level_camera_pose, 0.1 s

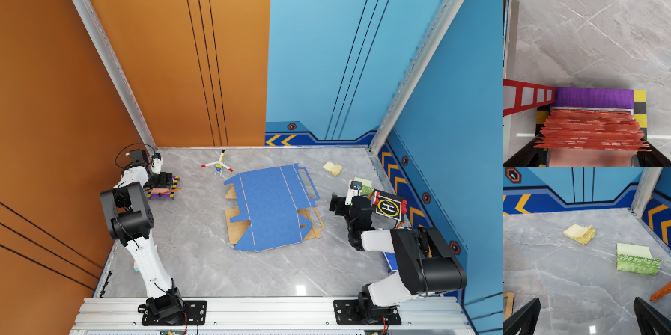R 369 790 522, 15 38 91, 99 -2 -15, 93. L -410 826 625, 1 87 49, 100 0 -1, 86. Camera 875, -1 76 65, 100 1 0
R592698380515538591599498485093 L398707406501587549600500499086

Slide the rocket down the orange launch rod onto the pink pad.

L398696403501589545600499499081
